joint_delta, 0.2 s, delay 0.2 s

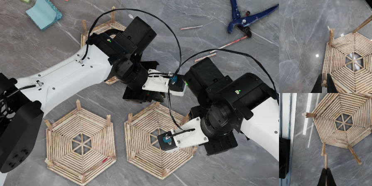R joints 33 76 61 -75 -4 -73, 168 -184 129, -5 5 -100, 96 27 -4, 4. L joints -43 125 96 -42 37 61, 286 -100 79, -21 -62 -76, -94 35 -2, 10. Camera 0 2 875, 35 -6 -94, -2 -100 5

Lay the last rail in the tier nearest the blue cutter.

R653518509541510481496 L500500500500500500497
